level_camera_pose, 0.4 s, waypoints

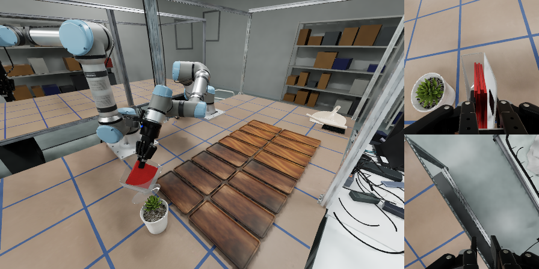R -967 243 790, -1 100 -1, -27 1 96, 22. L -244 416 490, -25 79 -55, -69 25 68, 21. Camera 592, 0 50 87, 100 0 0
R258561448499600499473501596022 L439604372475579445431525568021

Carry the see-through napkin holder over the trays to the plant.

L437606367475579444430525567000
